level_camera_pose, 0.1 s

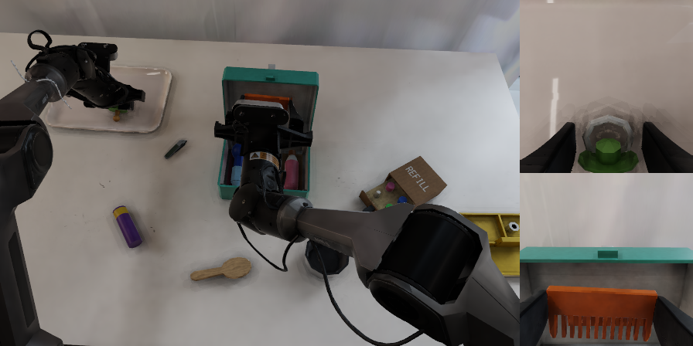R 14 529 444, 7 15 99, 99 6 -8, 79. L -317 666 564, 3 92 39, 100 0 -8, 48. Camera 693, 0 87 50, 100 -1 0
R503632361507515599599506492079 L421666391503592539600500492048

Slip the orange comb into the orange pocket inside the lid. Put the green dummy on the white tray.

R504632364507512599599507492038 L421663391503592540600500491049
